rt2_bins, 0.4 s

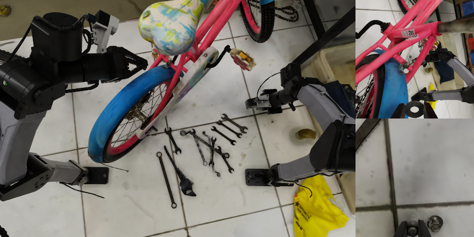R 300 -354 42, -2 28 -96, 99 15 2, 13. L 298 101 424, 36 -76 -54, -17 -62 77, 22. Camera 64 10 881, 21 -1 -98, 1 -100 1

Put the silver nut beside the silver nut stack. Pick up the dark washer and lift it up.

0 128 129 120 128 128 128 231 99 108 142 105 130 127 208
